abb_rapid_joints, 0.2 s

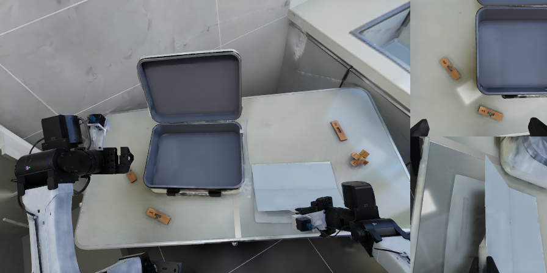R joints 8 61 27 -27 -40 -87, 209 -169 82, 27 69 -67, 89 9 45, 9. L joints 14 77 98 -83 7 11, 275 358 309, 48 1 -88, 3 -100 1, 95. Camera 18 -3 874, 50 17 -85, 9 -99 -14
T_ROB_R: MoveAbsJ [8.2,61.5,26.7,-26.8,-40.1,-87.2], vmax, fine, tool0;
T_ROB_R: g_MoveTo 8.6;
T_ROB_L: MoveAbsJ [14.0,76.5,98.0,-83.4,6.6,10.5], vmax, fine, tool0;
T_ROB_L: g_MoveTo 94.5;

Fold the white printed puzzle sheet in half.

T_ROB_R: MoveAbsJ [8.9,63.1,19.2,-18.4,-38.8,-86.9], vmax, fine, tool0;
T_ROB_R: g_MoveTo 0.0;
T_ROB_L: g_MoveTo 94.6;
